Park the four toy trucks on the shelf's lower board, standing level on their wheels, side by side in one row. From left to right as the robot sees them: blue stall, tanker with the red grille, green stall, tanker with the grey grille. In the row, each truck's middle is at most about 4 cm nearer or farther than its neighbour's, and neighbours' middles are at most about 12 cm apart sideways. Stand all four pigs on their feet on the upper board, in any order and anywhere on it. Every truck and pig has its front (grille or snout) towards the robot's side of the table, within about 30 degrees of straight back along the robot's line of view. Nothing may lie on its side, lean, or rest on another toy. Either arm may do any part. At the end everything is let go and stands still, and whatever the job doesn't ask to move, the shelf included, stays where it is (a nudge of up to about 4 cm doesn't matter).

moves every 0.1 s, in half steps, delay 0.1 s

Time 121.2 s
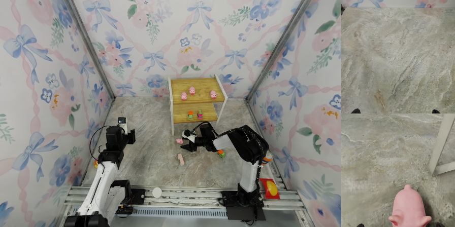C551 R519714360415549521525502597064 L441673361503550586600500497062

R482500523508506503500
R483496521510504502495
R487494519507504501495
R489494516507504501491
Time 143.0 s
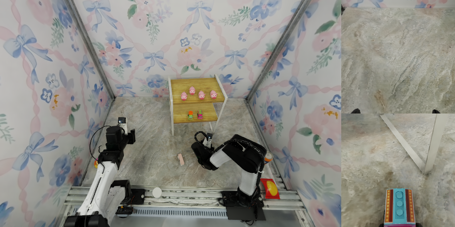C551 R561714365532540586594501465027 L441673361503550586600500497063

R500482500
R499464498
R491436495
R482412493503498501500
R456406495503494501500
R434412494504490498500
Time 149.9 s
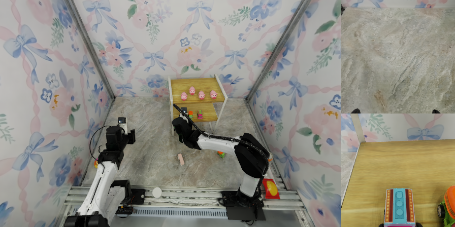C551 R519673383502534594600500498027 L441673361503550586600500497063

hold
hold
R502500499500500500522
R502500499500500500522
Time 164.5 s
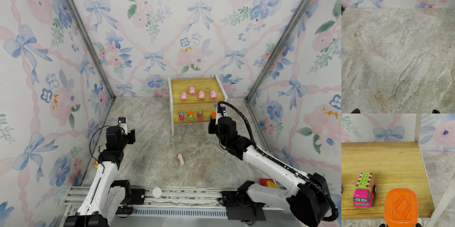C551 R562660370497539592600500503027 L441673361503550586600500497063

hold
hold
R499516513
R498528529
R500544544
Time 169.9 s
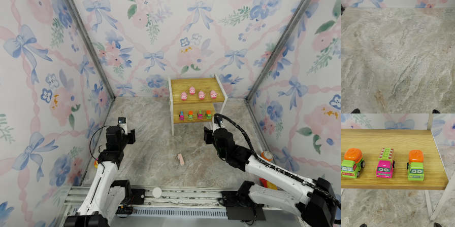C551 R555664357493538592600500508060 L441673361503550586600500497063

R502496475498508501500
R505494481500508500500
R504492483500508500500
R503490481500506500500
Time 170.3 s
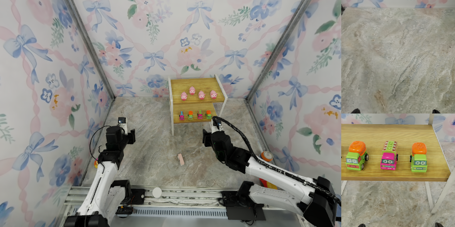C551 R554665354494539592600500507062 L441673361503550586600500497063

R500488480
R502486484
R504484489501506502500
R506482493502506504500
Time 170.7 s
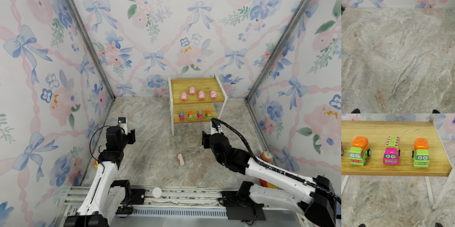C551 R553665352494540591600499507062 L441673361503550586600500497063

R507482495503506503500
R505480496
R505480496
R503482497
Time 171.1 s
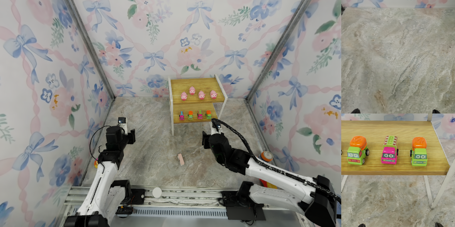C551 R553665352495540592600499505062 L441673361503550586600500497063

R502484499
R500490500
hold
hold
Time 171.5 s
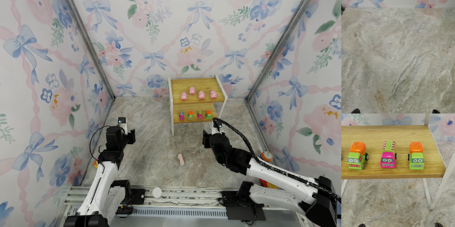C551 R554663351497539592600500504062 L441673361503550586600500497063

hold
hold
hold
hold
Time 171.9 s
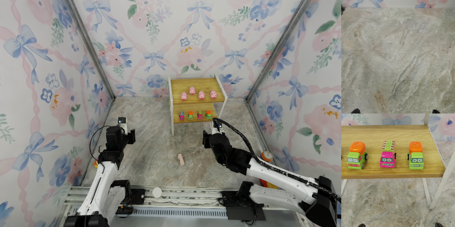C551 R554663351497539592600500503062 L441673361503550586600500497063

hold
hold
hold
hold
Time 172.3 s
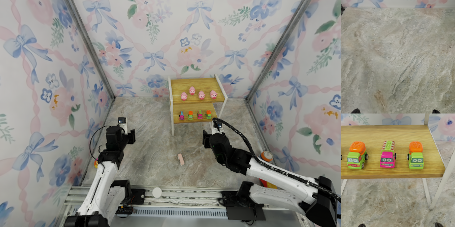C551 R554663351497539592600500503062 L441673361503550586600500497063

hold
hold
hold
hold
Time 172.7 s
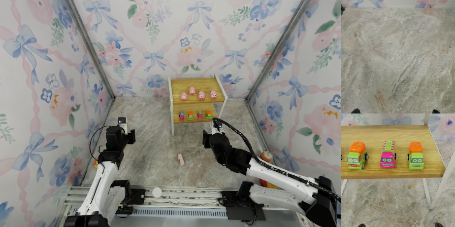C551 R554663351497539592600500503062 L441673361503550586600500497063

done
